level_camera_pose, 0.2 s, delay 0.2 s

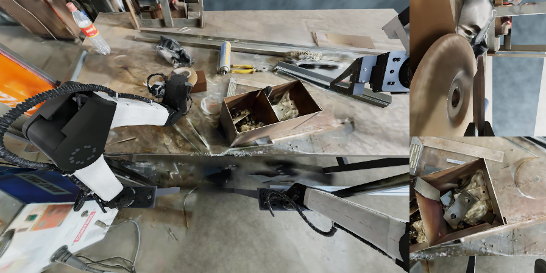R 358 243 226, 0 86 51, 100 0 -1, 94. L -116 440 447, -9 25 96, 3 -97 26, 7. Camera 554, -2 93 36, 100 2 0
R589561306500586551600500499094 L471610362491525596503403526007

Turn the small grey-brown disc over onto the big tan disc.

L471612363492519598499402519000
